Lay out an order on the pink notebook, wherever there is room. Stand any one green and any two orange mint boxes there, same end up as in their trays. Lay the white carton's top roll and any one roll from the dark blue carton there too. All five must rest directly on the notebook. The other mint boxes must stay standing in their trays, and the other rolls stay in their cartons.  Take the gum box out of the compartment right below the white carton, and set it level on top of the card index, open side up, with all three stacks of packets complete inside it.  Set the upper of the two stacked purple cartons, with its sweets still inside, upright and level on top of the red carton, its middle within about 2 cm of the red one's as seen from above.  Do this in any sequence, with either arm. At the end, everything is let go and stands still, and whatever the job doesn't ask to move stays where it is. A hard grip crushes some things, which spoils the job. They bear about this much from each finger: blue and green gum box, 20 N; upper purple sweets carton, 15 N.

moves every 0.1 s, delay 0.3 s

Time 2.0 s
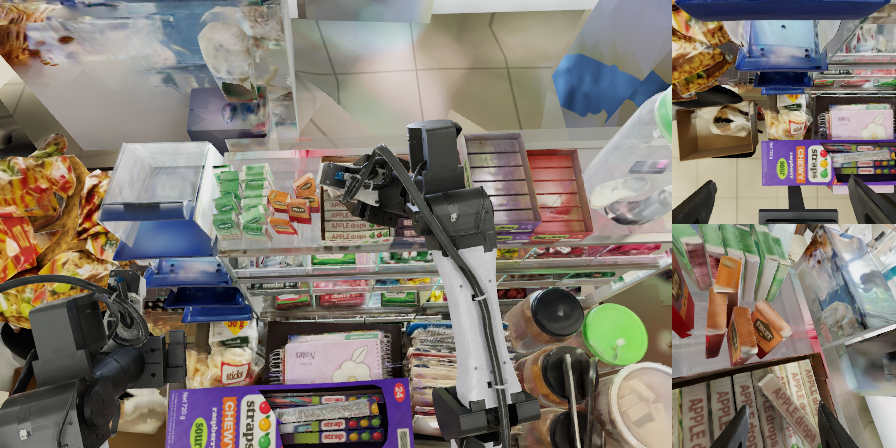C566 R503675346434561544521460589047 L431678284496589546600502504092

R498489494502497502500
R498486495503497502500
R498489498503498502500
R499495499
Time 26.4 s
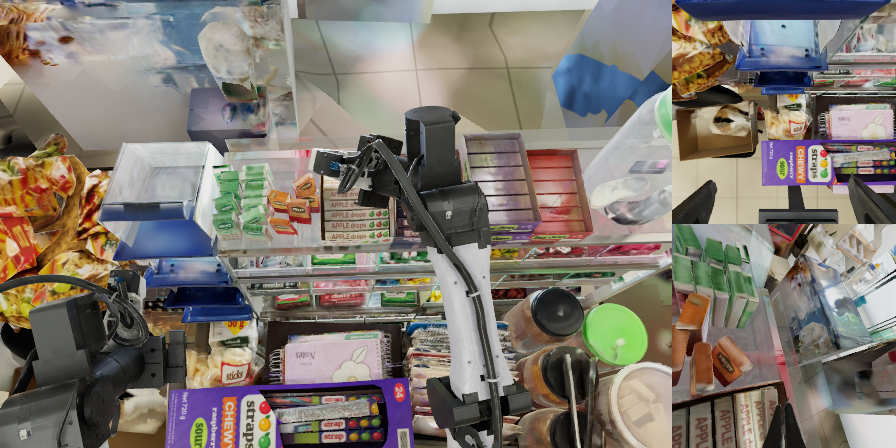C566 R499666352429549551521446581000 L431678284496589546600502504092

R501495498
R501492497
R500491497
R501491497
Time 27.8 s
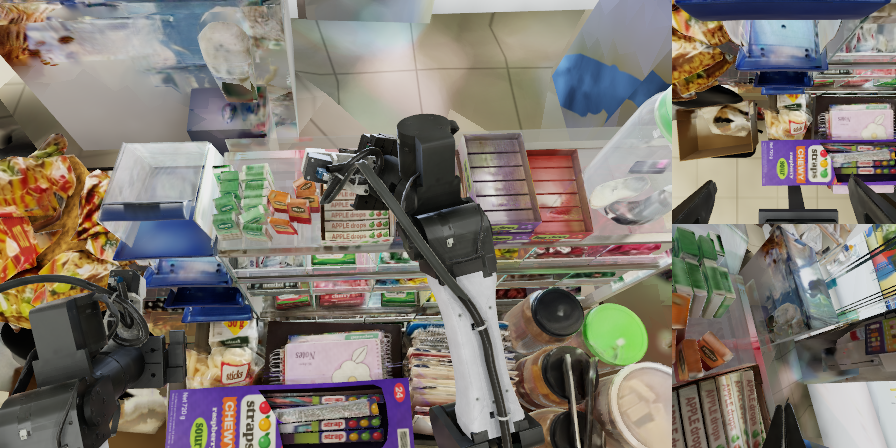C566 R503657351448550569525431568000 L431678284496589546600502504092

R517533516498513485500
R513529515496508491500
R509532516494504495500
R507536517492503497500
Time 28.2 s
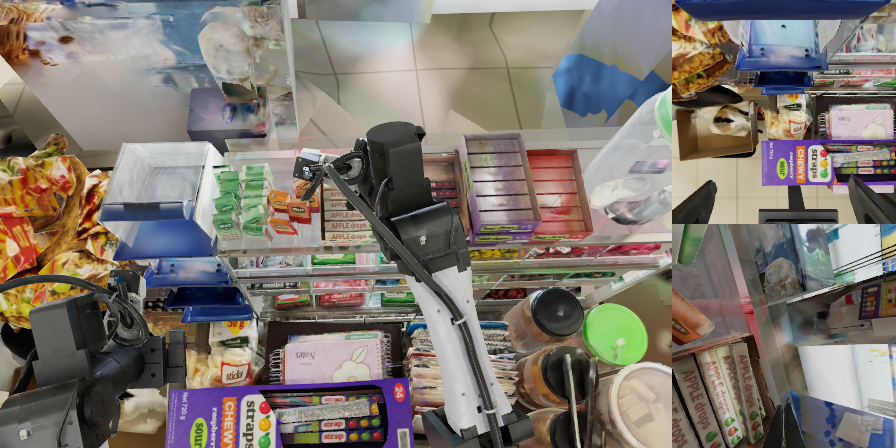C566 R509665355473557577523426563000 L431678284496589546600502504092

R505536517492502498500
R506532516493502498500
R506525513495502499500
R504520511496501499500
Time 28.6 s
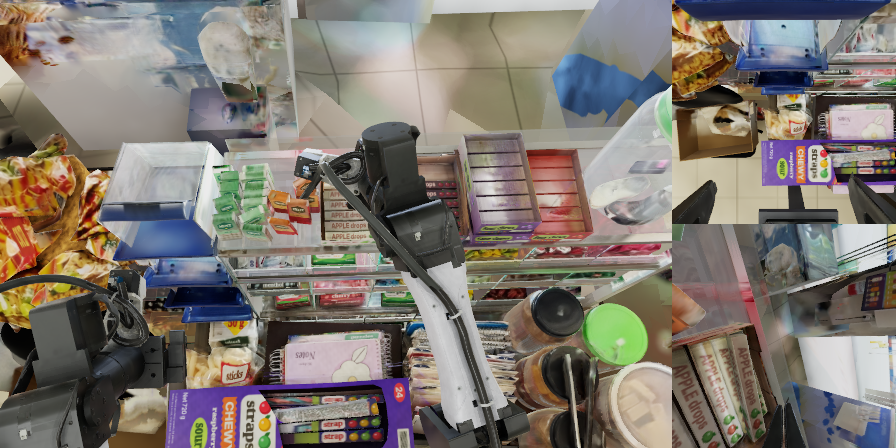C566 R510669357476561576523428565000 L431678284496589546600502504092

R503519510496501499500
R503519510496501499500
R503520510496501499500
R503521510496501499500
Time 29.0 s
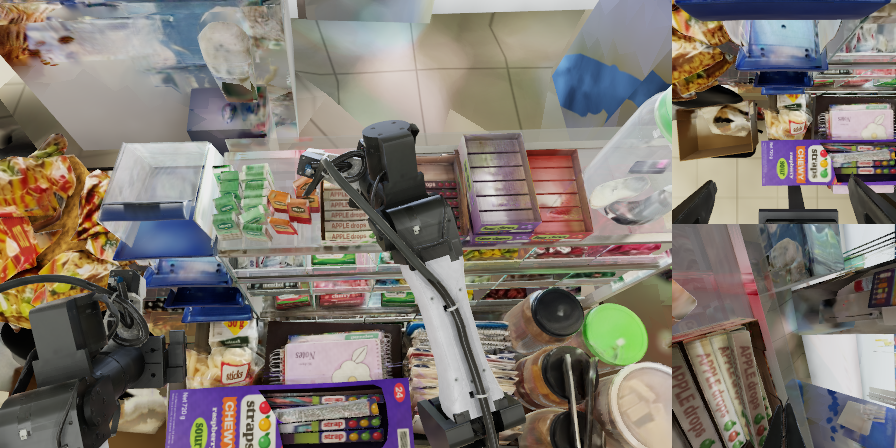C566 R511670357477562575523429566000 L431678284496589546600502504092

R503519508497501499500
R502511504
R500506501
R500503500
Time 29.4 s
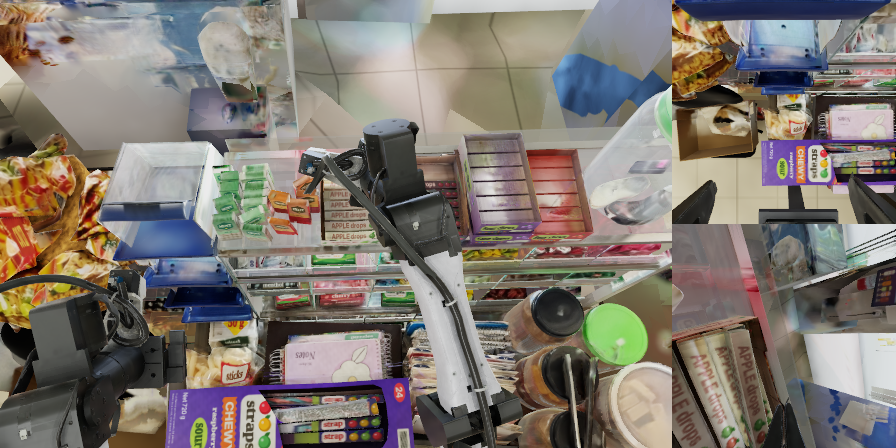C566 R512674359478564574523430568000 L431678284496589546600502504092

hold
hold
hold
R500497499
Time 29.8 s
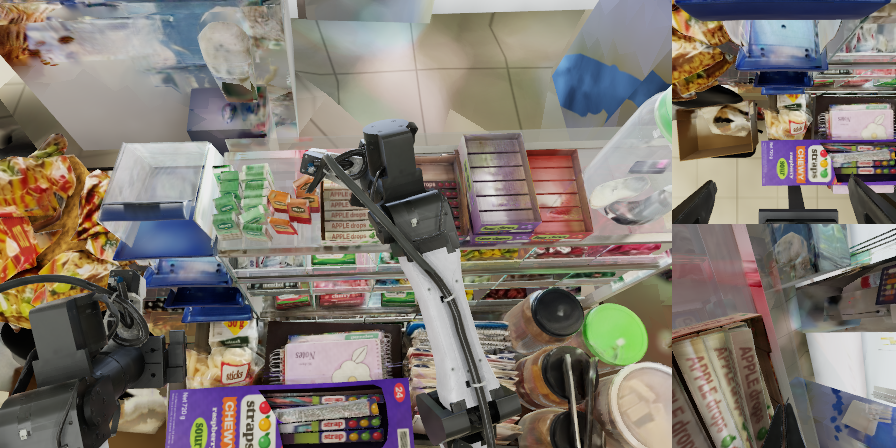C566 R512676360478565573523431568000 L431678284496589546600502504092

R500496499
R500496499
R500496499
R500496499
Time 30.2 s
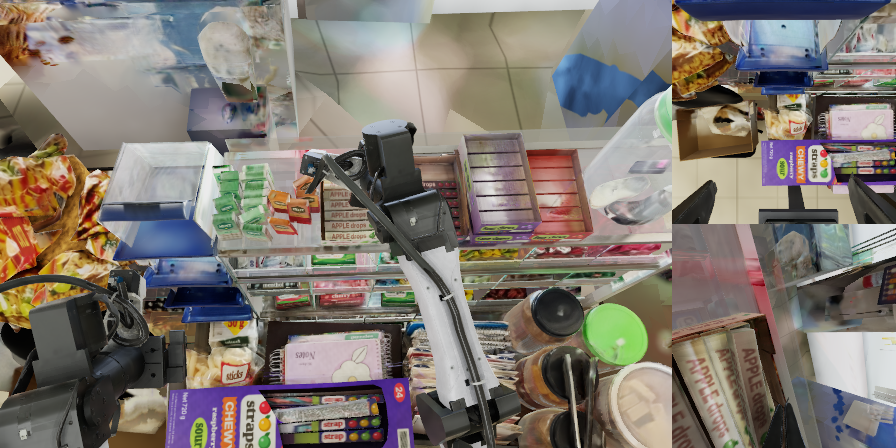C566 R512677360478565573523431569000 L431678284496589546600502504092

R500496499
R500496499
R500496499
R500496499
R500496499
R500496499
R500496499
R500499500
R500502501499500500500
R500503501
R500506502
R498512505
R498515505
R499516503496500499500
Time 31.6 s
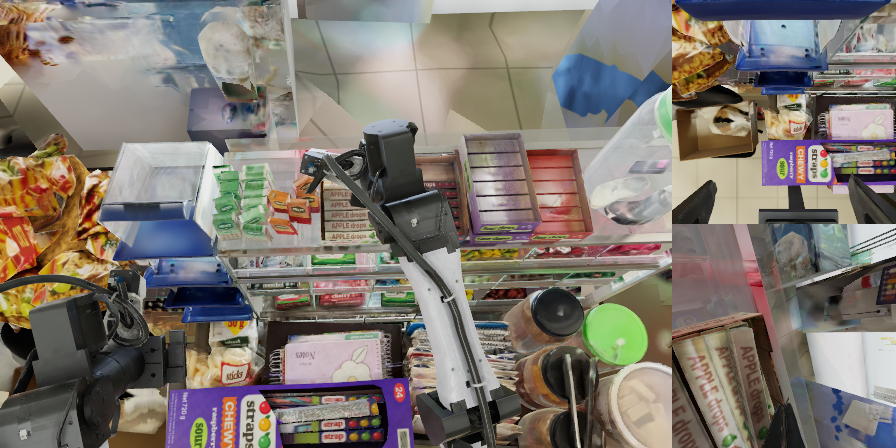C566 R512675359478564573523430568000 L431678284496589546600502504092

R499512502497500499500
R499512502497500499500
R499511503
R499511503
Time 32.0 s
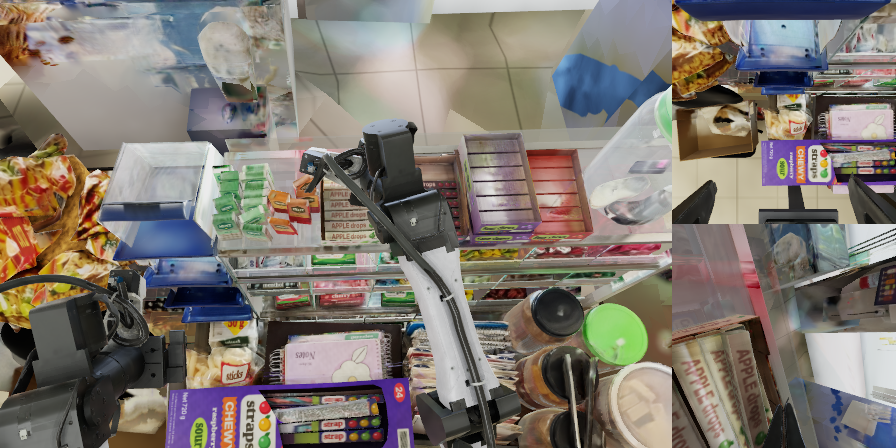C566 R512676360478564574523430568000 L431678284496589546600502504092

R499510504
R499511504
R499509502
R500504501
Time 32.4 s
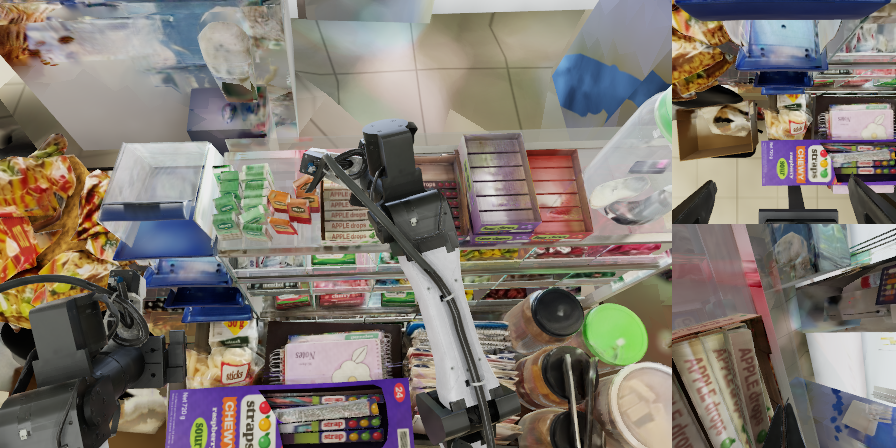C566 R512676360478565573523431568000 L431678284496589546600502504092

hold
hold
hold
hold
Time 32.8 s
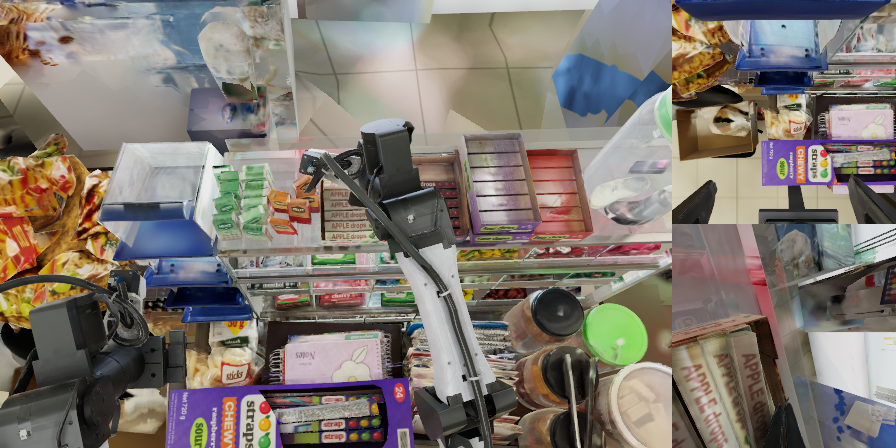C566 R512678361478566572523432569000 L431678284496589546600502504092

R500500498
R500500496499500500500
R500501495498500501500
R500500493497500501500
R500500492496500501500
R500500492497500501500
R498501496498500502500
R499503495497500502500
R499502493497500502500
R499502492496500502500
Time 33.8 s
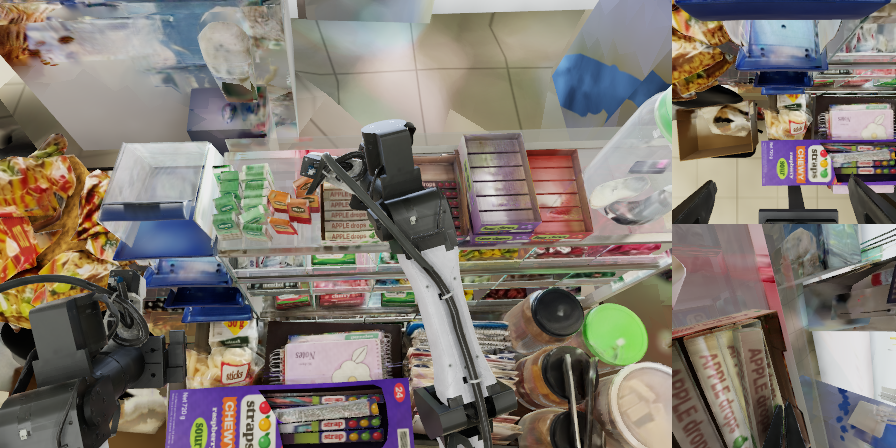C566 R512678358478568570523434571000 L431678284496589546600502504092

R499503490495500502500
R499502490496500502500
R498503492496500502500
R499503491496500502500
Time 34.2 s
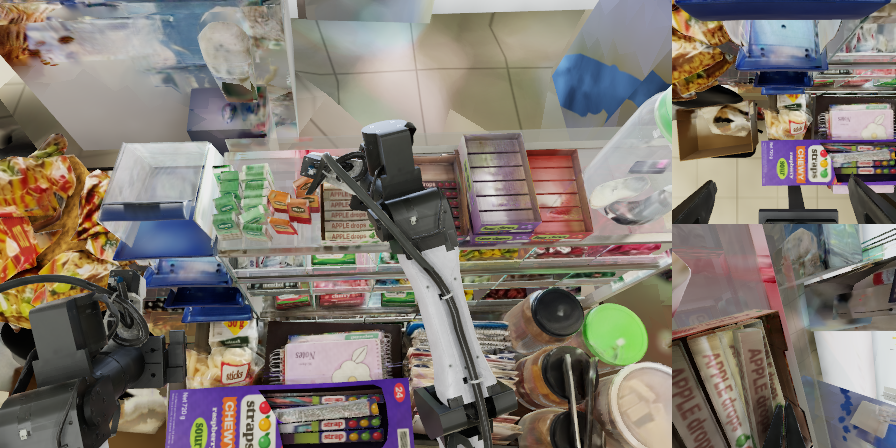C566 R512678357478569568523436573000 L431678284496589546600502504092

R498502492496499502500
R499503493497499501500
R498502495
R498503496
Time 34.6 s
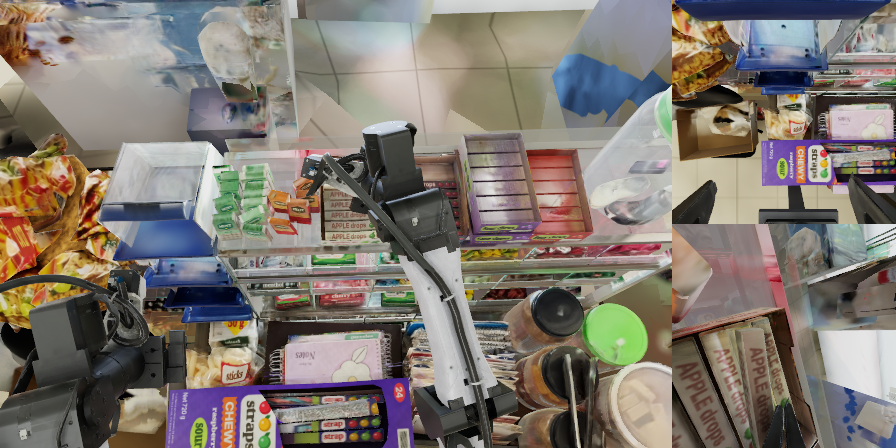C566 R512678356478570568524437574000 L431678284496589546600502504092

R498503496
R498503496
R499503496
R499502496
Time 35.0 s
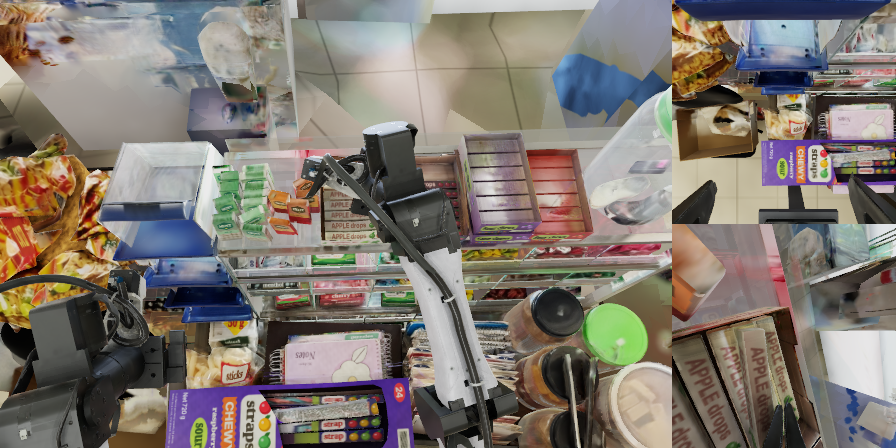C566 R512678355477571567524437574000 L431678284496589546600502504092

R499502497
R500500500500500500500
hold
hold
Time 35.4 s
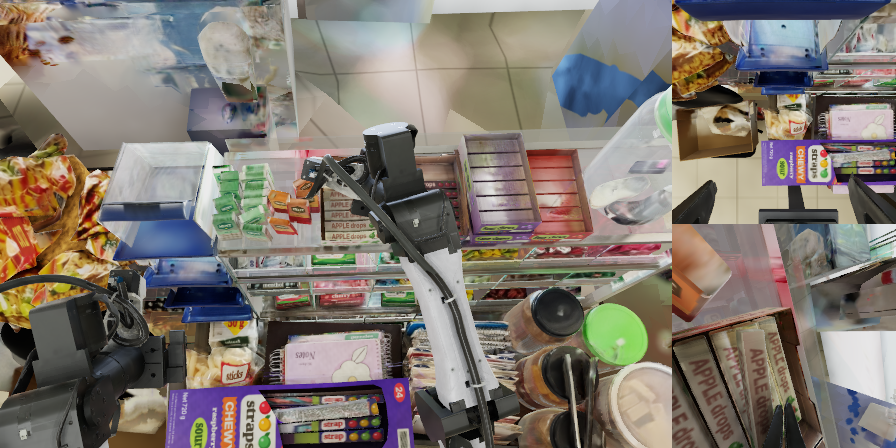C566 R512678355477571567524438574000 L431678284496589546600502504092

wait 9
R500500498
R500500497499500500500
R500500495
R500498495498500501500
R500499494
R500498494498500501500
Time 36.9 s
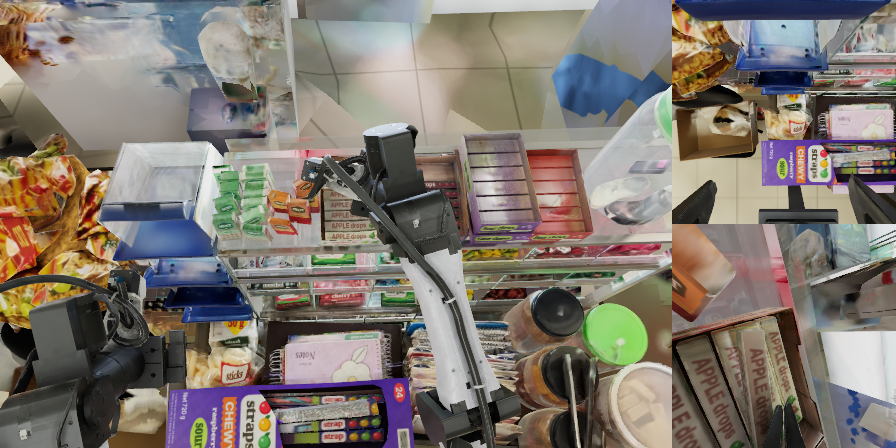C566 R512679355477571567524438575000 L431678284496589546600502504092

R500499495498501501500
R500498495498501501500
R500498496
R500497499
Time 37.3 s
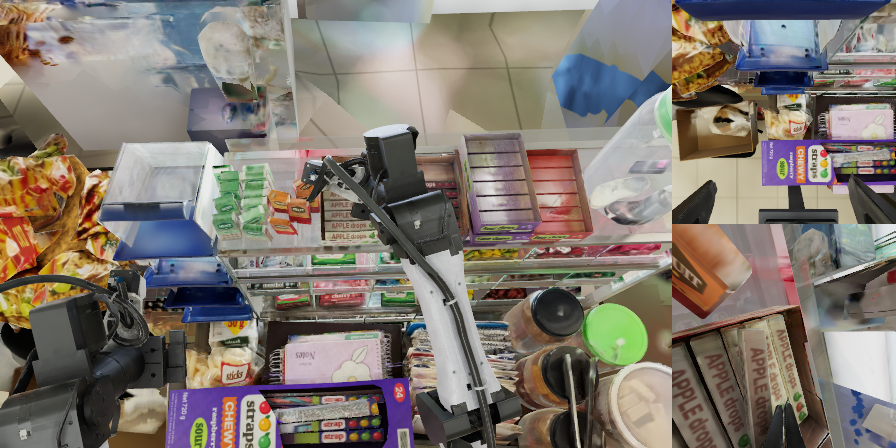C566 R512679353476572565525440576000 L431678284496589546600502504092

R499497501
R499497502
R499497502
R499497502
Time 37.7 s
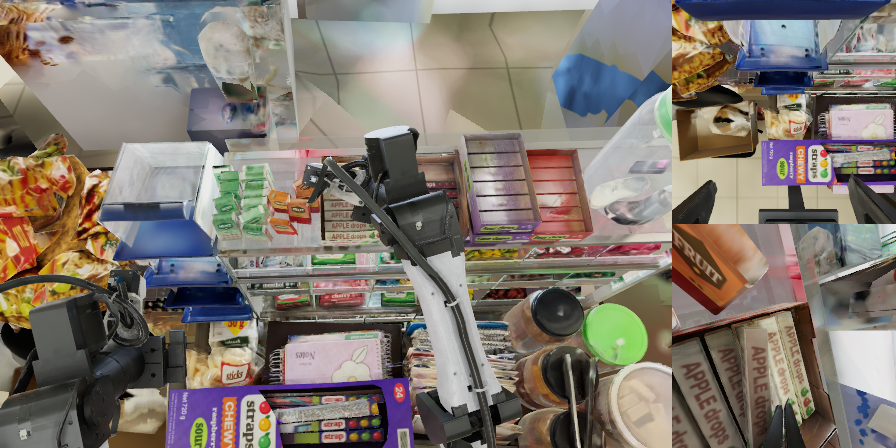C566 R512679351476574562525443578000 L431678284496589546600502504092

R499497502
R499497502
R499498503
R500498503
R500498503
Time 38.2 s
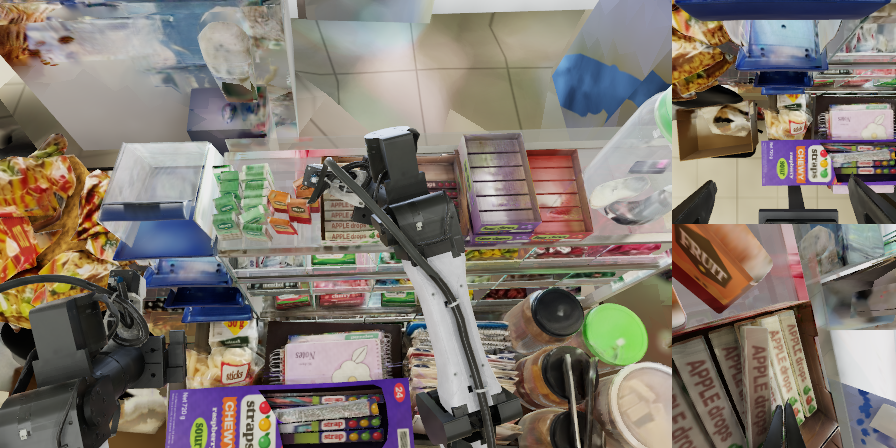C566 R512679350476574562525443578000 L431678284496589546600502504092

R500499503
R500499501
hold
hold
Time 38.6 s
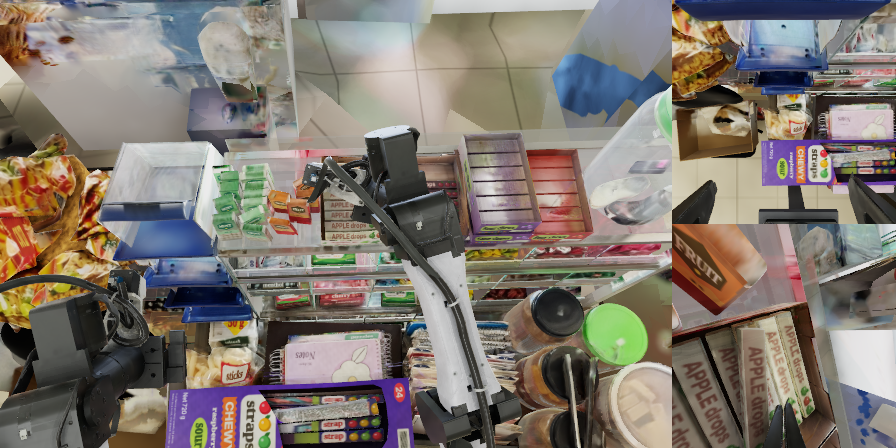C566 R512679351476574563526442578000 L431678284496589546600502504092

R502488497503500501500
R504477492505500501500
R506467487506500502500
R508457482508500504500
R509458484507499507500
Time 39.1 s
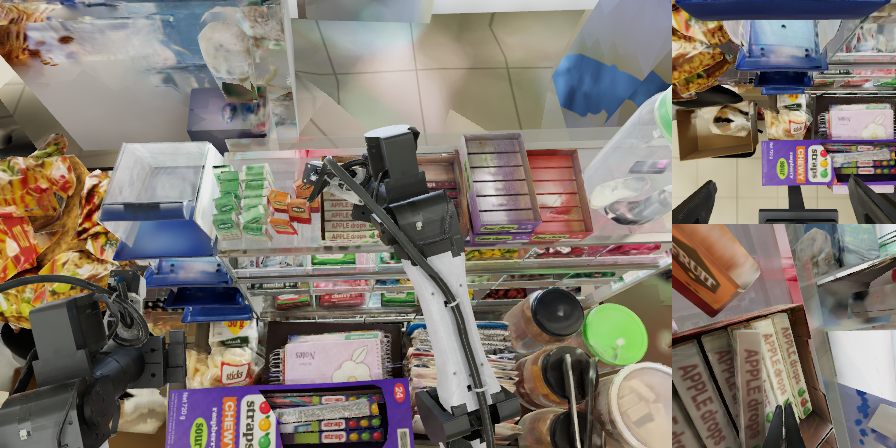C566 R512678352476573564526442577000 L431678284496589546600502504092

R509465488505498510500
R506480494500495513540
R502493497497493515540
R491494493496490516524
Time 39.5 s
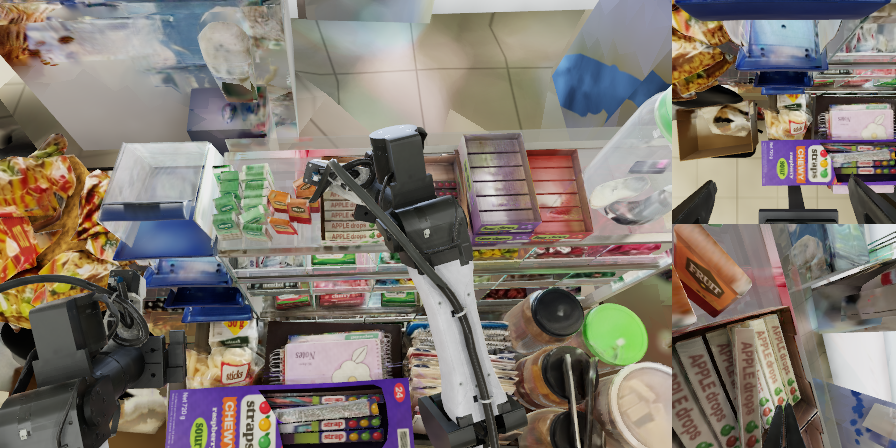C566 R513670349472569567528439574000 L431678284496589546600502504092

R482495489495488517505
R477496486494487517500
R476500488493487516500
R481503490493489513500
